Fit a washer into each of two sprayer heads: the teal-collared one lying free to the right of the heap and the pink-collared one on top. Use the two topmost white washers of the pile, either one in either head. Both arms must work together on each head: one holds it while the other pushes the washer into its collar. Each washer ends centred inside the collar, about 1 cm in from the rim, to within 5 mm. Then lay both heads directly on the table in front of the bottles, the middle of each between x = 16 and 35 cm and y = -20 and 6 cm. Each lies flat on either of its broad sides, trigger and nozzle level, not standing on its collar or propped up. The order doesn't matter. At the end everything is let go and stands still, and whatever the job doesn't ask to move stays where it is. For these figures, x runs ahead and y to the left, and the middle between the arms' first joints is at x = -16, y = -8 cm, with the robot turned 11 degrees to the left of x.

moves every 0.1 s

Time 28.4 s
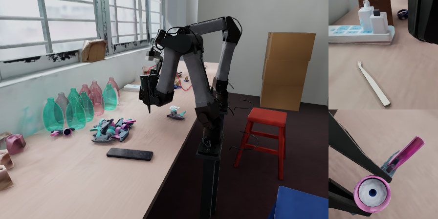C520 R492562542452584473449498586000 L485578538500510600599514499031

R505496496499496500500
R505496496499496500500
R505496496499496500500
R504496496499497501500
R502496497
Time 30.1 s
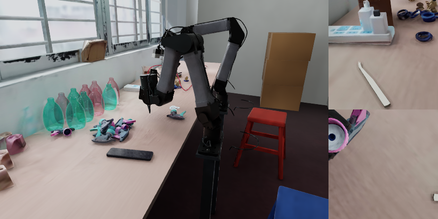C520 R499562558450583473451499587006 L485577538500510599599515498031

R512513502495517493500 L496509510483496500490
R511512504494522492500 L495516514477495500490
R510513507494526491506 L495526513472494498490
R508513509495528490506 L495534511469493497490
R509515510495529490505 L495538508467492496490
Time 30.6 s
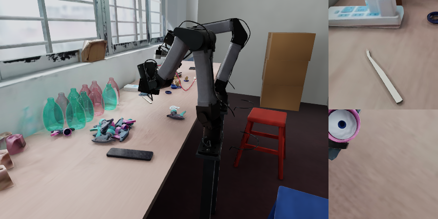C520 R502563559451584479473508596007 L482575544494530595598519500031

R509515511495529490500 L497538506466492497490
R511515512495530490500 L497535504466493497490
R511515512495530490500 L497532503467493498490
R512516511496530490505 L497532502467493498490
R513517511496530490505 L499537501466493498490
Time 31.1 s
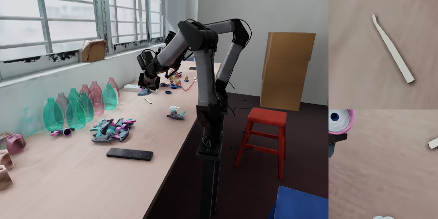C520 R504566562453587487504517599011 L480576551486556581598521502031

R514517512496530490505 L499544500464493497490
R514517513496530490500 L500549498463493496490
R515516513496530489500 L500548496463493496490
R515517512496530489500 L500545494463493496490
R516517513496531489500 L501542493463493497490
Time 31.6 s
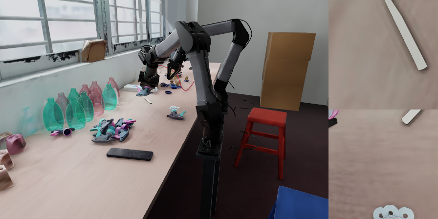C520 R507568564457590494532522592014 L478581557481577561597522503031

R516518514497531489500 L502541491463493496490
R517519514497531488506 L504541488463493496490
R517520514497530488506 L504541485463492496490
R517521514496530488506 L505543482467493496490
R517522515496531487500 L506544482471494496490
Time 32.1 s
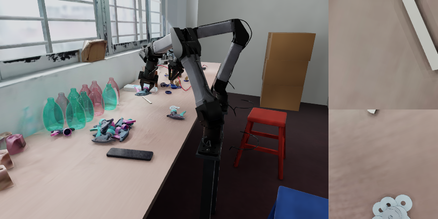C520 R511570567462593500560525576021 L475585563476590536597524502031

R517523515497531487500 L508549479477496495490
R518522516497531486500 L507552481482497495490
R518521516497531487500 L507549483485498496490
R519520516497531487500 L507546485487498496490
R519519516497531487512 L508545486488499496490
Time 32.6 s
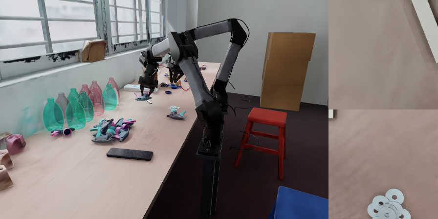C520 R514574570472596502584523549025 L475593561477594524597523503031

R519518516498531486512 L508545486489499497490
R519518516498531486506 L507543488490499497490
R518516515498529487500 L507541490491499497490
R515512513499523490500 L506536492492500498490
R514510512500521490500 L506536491492500498490
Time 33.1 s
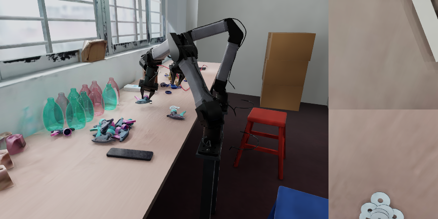C520 R517578573482598502596517522034 L475597560477595523597523503031

R513510511500520490500 L507536490491500497490
R514511511500520489500 L507536490491500497490
R514511512500520489500 L507534490491500497490
R514510512500520489500 L507534490491500497490
R512508510500516491500 L507533490491500497490
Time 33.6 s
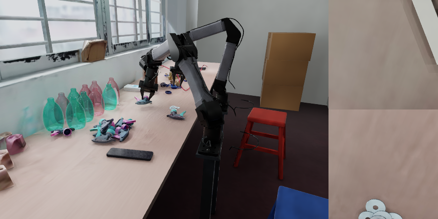C520 R519580575488599501599512503034 L475598560477595523597523503031

R511506508501511492500 L507533490491500497490
R510505506502507493500 L507533490491500497490
R510505505502506493500 L507533489491500497490
R509505505502505493500 L507529490492500498490
R509505505502505493500 L505518492494500499490
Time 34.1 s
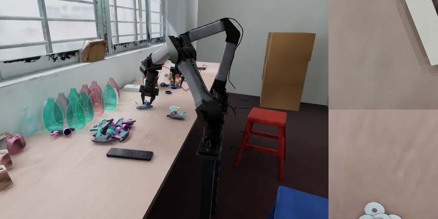C520 R520580575489599501599511498034 L476604558479596518598521501031

R508504505502504494500 L502507496
R507503504502502496500 L502506496
R504501503502501497500 L502506496
R502501502 L502506496
L502506496
